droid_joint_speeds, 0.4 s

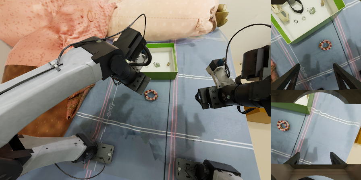R joints -2 70 56 -56 -9 -20, 266 -214 151, 36 14 -92, 33 -94 -2, 82. L joints -29 86 71 -56 0 -4, 288 67 154, 28 -17 -95, -43 -90 3, 86. Camera 64 -5 565, 41 15 -90, 17 -98 -8

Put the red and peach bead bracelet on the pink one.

[0.00, 0.00, 0.00, 0.00, 0.00, 0.00, 0.11, 0.02, -0.03, -0.02, -0.01, 0.01, 0.02, 0.06]
